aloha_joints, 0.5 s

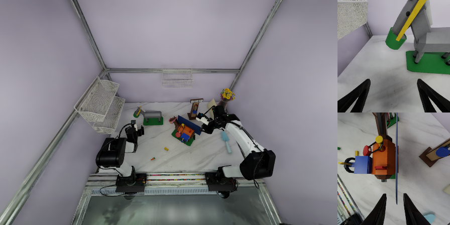R joints 8 80 70 -58 -22 -43, 301 -199 189, 29 42 -86, 82 -58 -1, 32. L joints 1 92 19 50 -8 1, 380 329 81, 91 14 -39, 12 -99 -7, 95. Camera -125 63 892, 63 -2 -77, -1 -100 1
[0.013, 1.609, 0.334, 0.878, -0.141, 0.025, 1.00, 0.135, 1.389, 1.216, -1.008, -0.391, -0.746, 0.34]

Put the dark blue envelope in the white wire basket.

[0.013, 1.609, 0.334, 0.878, -0.141, 0.025, 1.00, 0.159, 1.392, 1.159, -0.900, -0.367, -0.698, 0.33]
